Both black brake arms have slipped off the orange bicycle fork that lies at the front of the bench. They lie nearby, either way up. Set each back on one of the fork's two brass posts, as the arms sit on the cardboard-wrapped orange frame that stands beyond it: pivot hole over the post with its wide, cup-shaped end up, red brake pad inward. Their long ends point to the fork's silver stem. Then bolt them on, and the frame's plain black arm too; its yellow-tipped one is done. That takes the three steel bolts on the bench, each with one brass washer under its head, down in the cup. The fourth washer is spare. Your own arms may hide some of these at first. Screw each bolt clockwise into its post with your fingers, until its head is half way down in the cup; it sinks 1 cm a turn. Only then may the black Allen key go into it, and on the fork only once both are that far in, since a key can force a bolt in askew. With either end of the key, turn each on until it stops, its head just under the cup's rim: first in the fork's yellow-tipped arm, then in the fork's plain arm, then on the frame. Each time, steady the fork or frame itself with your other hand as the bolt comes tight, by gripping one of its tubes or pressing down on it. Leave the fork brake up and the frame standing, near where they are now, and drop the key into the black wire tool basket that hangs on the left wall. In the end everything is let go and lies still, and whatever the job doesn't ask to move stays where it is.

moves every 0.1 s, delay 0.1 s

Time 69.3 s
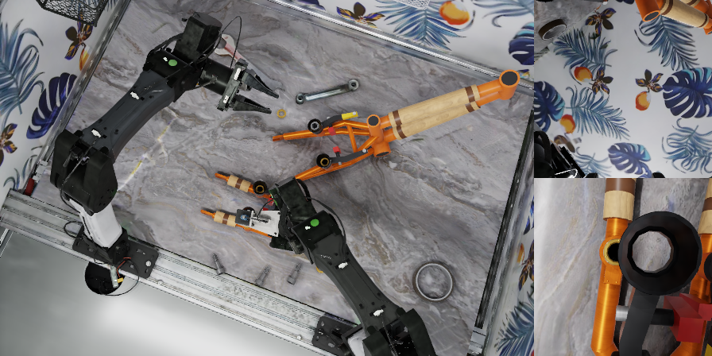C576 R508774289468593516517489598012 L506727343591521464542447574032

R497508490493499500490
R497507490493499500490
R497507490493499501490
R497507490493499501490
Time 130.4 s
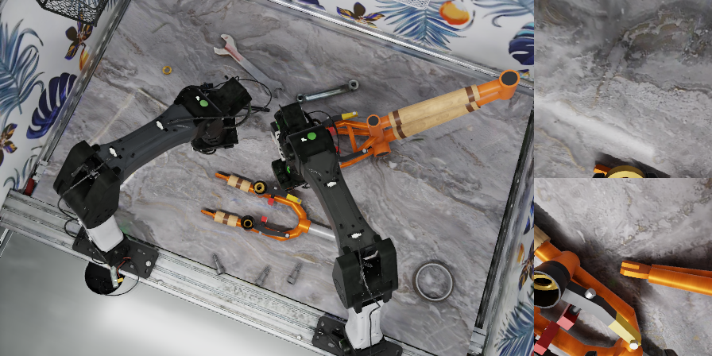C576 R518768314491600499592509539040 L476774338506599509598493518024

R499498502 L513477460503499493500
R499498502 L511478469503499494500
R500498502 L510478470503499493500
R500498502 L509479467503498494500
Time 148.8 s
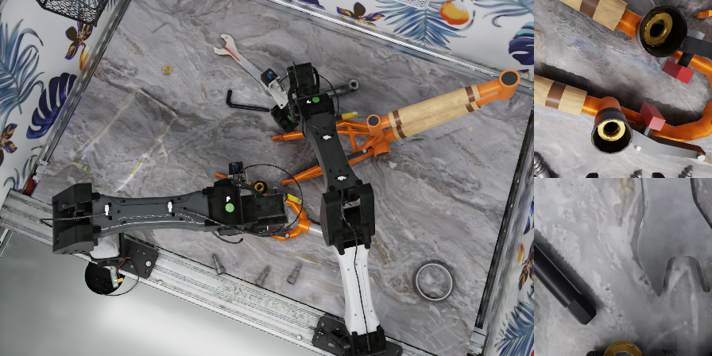C576 R514793366472590532575500566037 L493767291511599512599487512031

R498503497499499499492
R498503497499499499492
R498503496499499499492
R498503496499500499492
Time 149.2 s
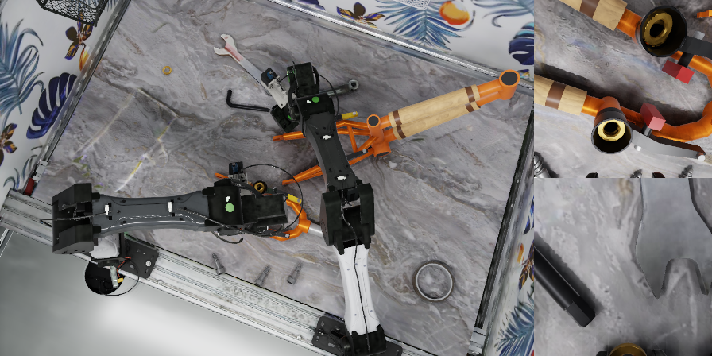C576 R513793366472590532575500566026 L493767291511599512599487512031

R498503496499500499492
R498503496499499499495
R498503496499499499495
R498503496499499499506
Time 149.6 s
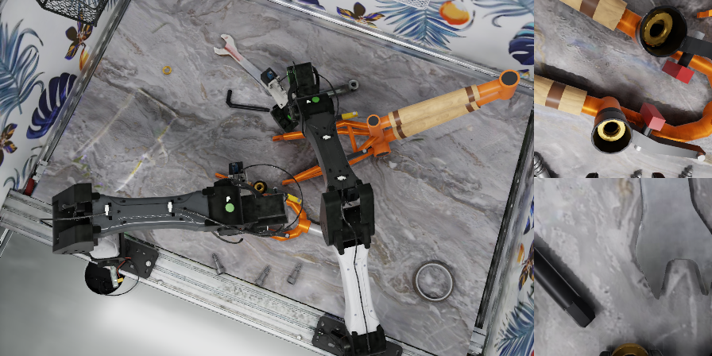C576 R513793366472590532575500566024 L493767291511599512599487512031

R498503496
R498503496
R498503496
R498503496
R498503496
R498503496
R499503496
R499503496
R499503496
R499503496
R499503496
R499503496
R499497496
R500490496
R501476495
R502463494499499498500
R508448489502495496500
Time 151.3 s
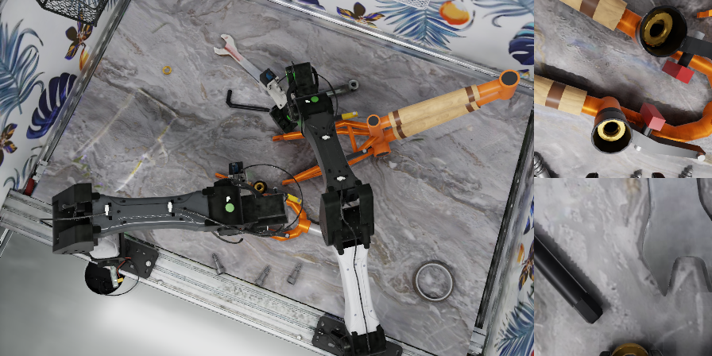C576 R513791365472591531575500566024 L493767291511599512599487512031

R515441482504492493500
R524436469505488489500
R531426463509486487500
R526438475509489490500
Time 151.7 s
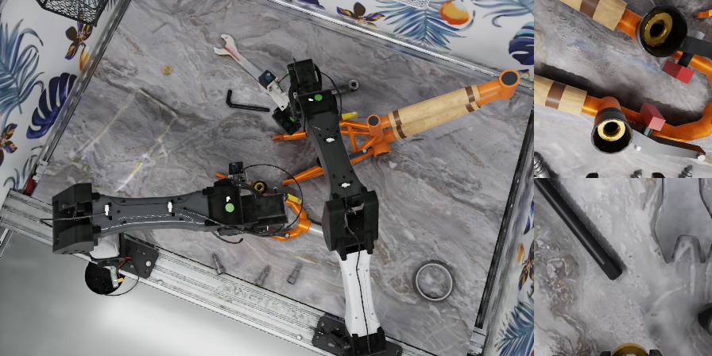C576 R515781358475593528569497572024 L493767291511599512599487512031

R528443474510488490500
R530451469509487488500
R534460459507487487500
R533456463509487487500
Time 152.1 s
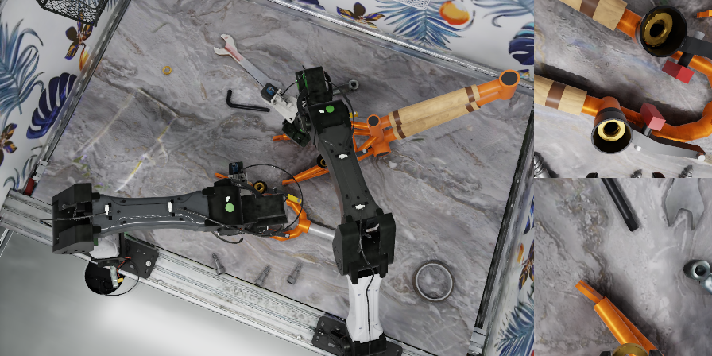C576 R521768347479593529557487581024 L493767291511599512599487512031

R531455467510488489500
R529462468509488489500
R528470467507489489500
R526475470506490490500
